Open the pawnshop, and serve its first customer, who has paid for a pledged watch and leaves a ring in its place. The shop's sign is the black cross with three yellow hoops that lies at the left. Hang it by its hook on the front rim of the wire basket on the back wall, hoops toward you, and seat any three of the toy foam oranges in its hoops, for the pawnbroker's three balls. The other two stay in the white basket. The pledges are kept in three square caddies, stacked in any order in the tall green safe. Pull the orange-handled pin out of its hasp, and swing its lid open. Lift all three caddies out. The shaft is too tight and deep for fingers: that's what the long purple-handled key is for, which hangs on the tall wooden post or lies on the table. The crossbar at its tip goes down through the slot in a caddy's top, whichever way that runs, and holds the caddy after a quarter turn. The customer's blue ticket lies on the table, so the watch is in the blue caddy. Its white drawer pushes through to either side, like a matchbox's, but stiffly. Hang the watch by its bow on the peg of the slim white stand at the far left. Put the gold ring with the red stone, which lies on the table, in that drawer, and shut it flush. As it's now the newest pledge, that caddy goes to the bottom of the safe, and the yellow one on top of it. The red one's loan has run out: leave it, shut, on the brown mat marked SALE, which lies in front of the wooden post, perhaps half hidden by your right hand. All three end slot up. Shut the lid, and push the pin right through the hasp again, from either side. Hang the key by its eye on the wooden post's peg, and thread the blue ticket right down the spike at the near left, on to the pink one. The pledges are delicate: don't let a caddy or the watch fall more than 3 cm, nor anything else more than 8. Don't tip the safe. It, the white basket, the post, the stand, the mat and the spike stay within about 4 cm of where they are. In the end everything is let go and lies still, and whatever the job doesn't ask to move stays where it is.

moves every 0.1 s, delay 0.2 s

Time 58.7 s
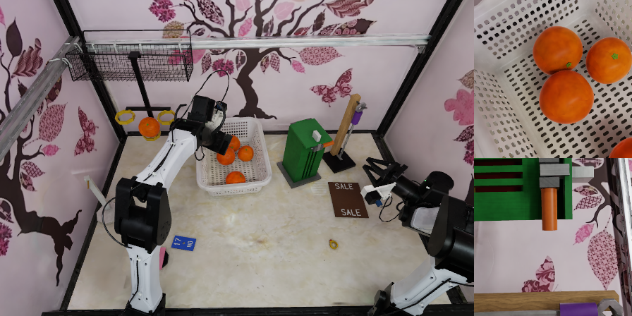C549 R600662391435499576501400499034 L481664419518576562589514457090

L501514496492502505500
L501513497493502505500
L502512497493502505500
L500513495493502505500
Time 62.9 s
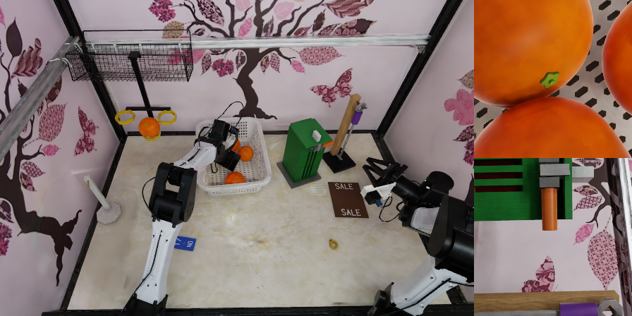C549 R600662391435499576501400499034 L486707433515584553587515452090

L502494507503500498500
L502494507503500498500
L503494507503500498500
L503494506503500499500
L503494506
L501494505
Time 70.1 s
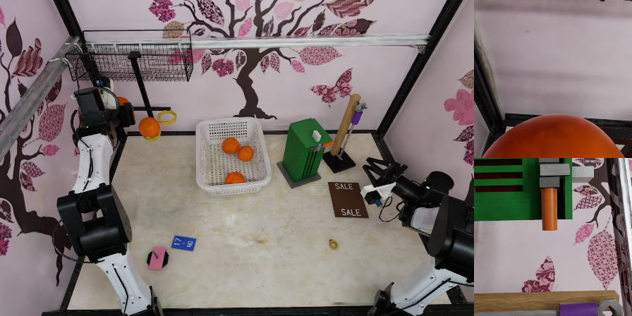C549 R600662391435499576501400499034 L404638428492539592600499510071

L502508506
L503508505
L503507504
L503507504
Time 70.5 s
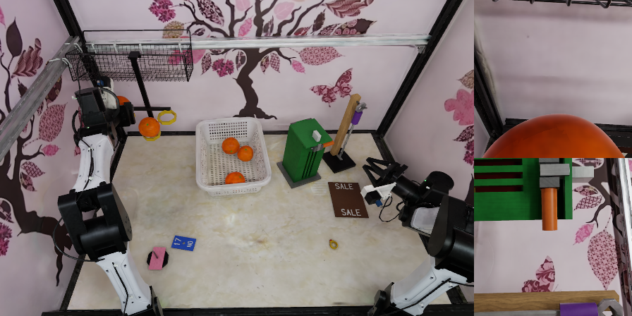C549 R600662391435499576501400499034 L404638429492538592600499509071

L502507503
L502507503
L501504502
hold
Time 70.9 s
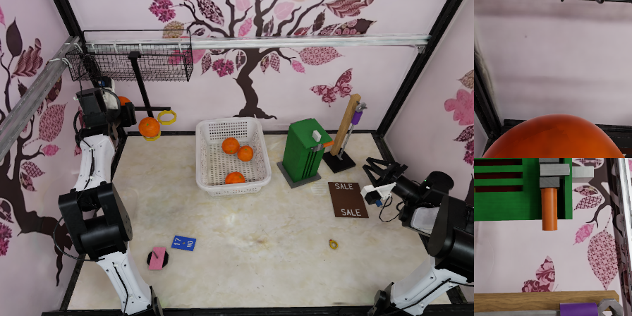C549 R600662391435499576501400499034 L404639430492538592600499509071

hold
hold
hold
hold
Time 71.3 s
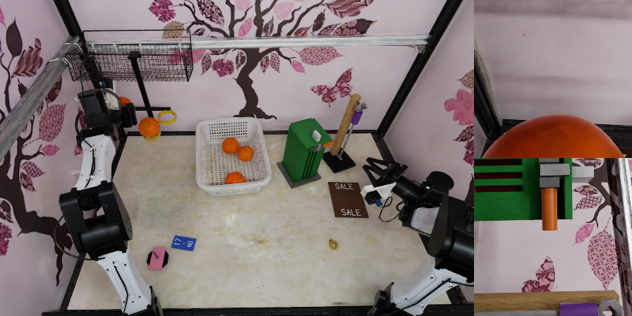C549 R600662391435499576501400499034 L404640430492538592600499509071

L500500500500500500523
L500500500500500500523
L500501500500500500514
L500501499
L500500499
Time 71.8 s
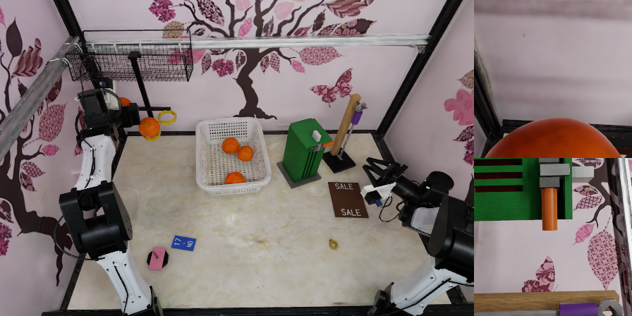C549 R600662391435499576501400499034 L404640431492538592600499509093

hold
L500497486
L500495473
L502493459
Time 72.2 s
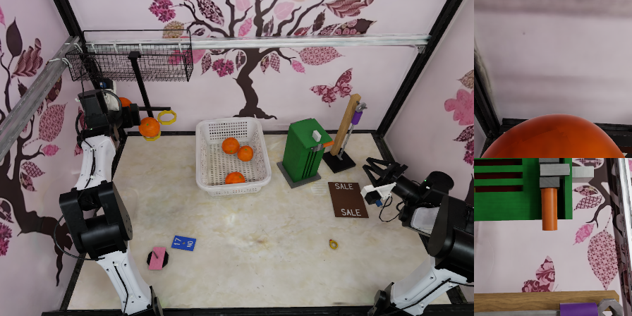C549 R600662391435499576501400499034 L404641430492538592600499509093

L505477452504500502500
L503468451506500502500
L512473457505499501500
L522485464502499499500
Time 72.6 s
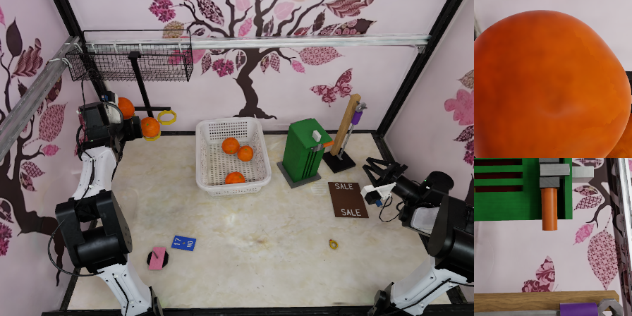C549 R600662391435499576501400499034 L407645417492543590599497510093

L527496470499498497500
L533503480498497495500
L537507488497496494500
L536509491496495493500
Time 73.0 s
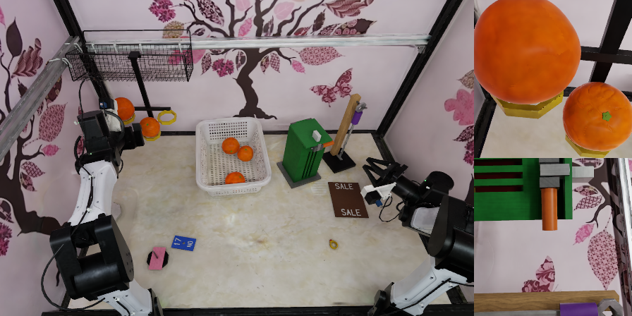C549 R600662391435499576501400499034 L414643408492542590599496510093

L535510493495494493500
L534509494495493493500
L535509494495492493500
L522505493496493494500
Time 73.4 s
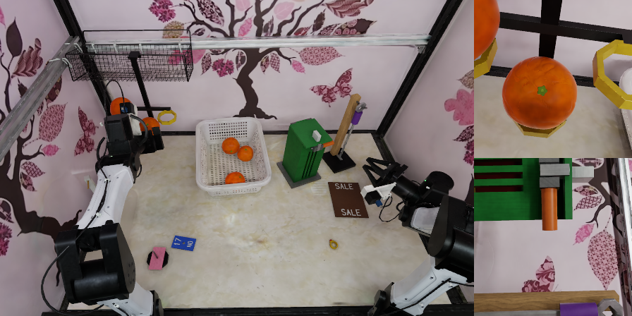C549 R600662391435499576501400499034 L429648408494547588599490512093

L520508493496493494500
L522511494495493494500
L531515496494493493500
L525513496494495495500
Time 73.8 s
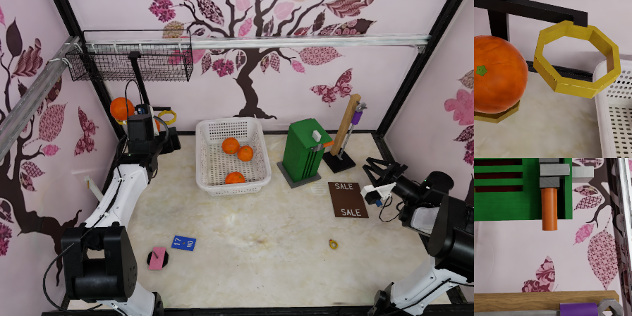C549 R600662391435499576501400499034 L438650408493550587598485516093

L523516499493494495500
L523516501493494495500
L530515503493493494500
L524507503496495495500
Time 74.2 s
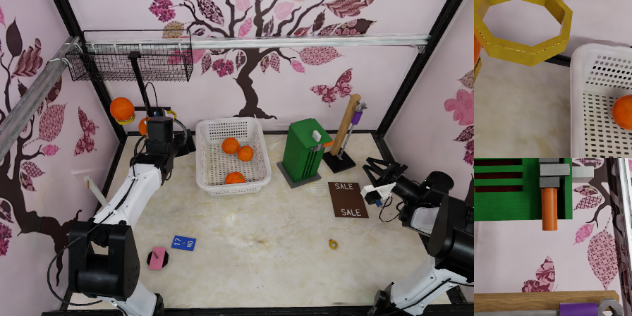C549 R600662391435499576501400499034 L449656408495555583596481519093

L523504505496495495500
L522504508496494494500
L529506513495494494500
L523506508495495495500
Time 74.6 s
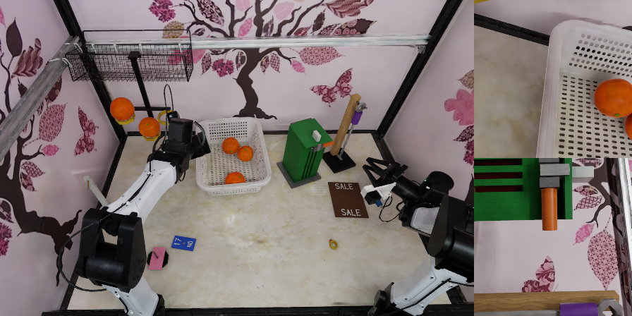C549 R600662391435499576501400499034 L460659411496559581595476522093

L523508509494495495500
L521507512494494495500
L528508518494494495500
L521507511495496496500
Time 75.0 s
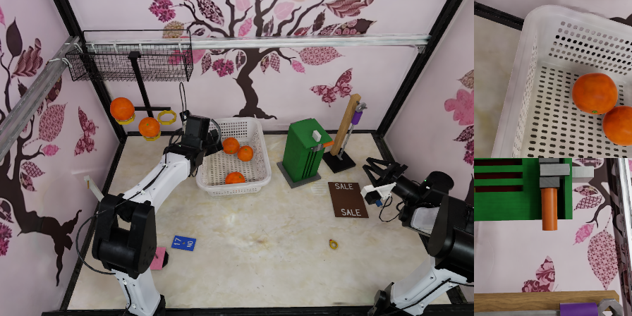C549 R600662391435499576501400499034 L470663415498563578593472525093

L520510511494496496495
L518508513493495496495
L522506519494495496500
L519509514494496497500
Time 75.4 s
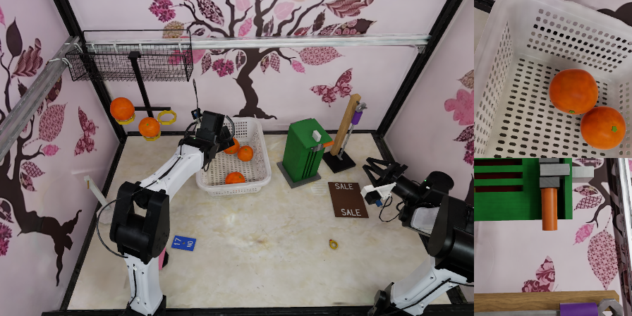C549 R600662391435499576501400499034 L479666421500566575590468528089

L515510507493497498500
L510507506494497499500
L508503506496497499500
L507503505496498499500
